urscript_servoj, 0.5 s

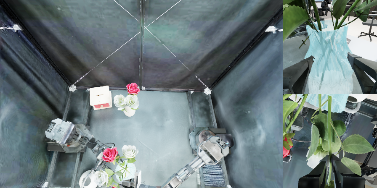R joints 38 21 -4 -92 44 83, -256 96 275, 11 97 -20, -93 3 -36, 2. L joints -17 11 67 19 -79 -3, -183 124 145, -59 -81 -2, -81 59 -1, 61. Camera -175 4 1149, 44 -1 -90, 2 -100 2
servoj([0.6638, 0.3697, -0.0638, -1.6072, 0.7719, 1.4533]) # right
rq_move(247) # right
servoj([-0.2952, 0.1992, 1.1711, 0.3262, -1.3736, -0.0541]) # left
rq_move(0) # left

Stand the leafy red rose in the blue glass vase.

servoj([0.6624, 0.3614, -0.0486, -1.6389, 0.7745, 1.4825]) # right
rq_move(255) # right
